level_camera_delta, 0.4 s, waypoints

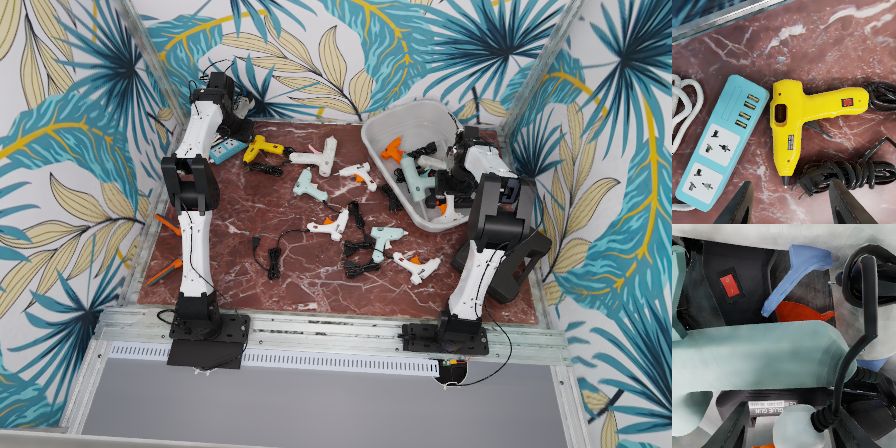R 335 895 596, 0 98 17, 100 1 -5, 54. L -290 843 777, 13 92 36, 94 1 -35, 50. Camera 951, 0 88 48, 100 0 0

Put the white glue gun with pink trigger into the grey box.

R500477493498501499501 L500500500500500500499
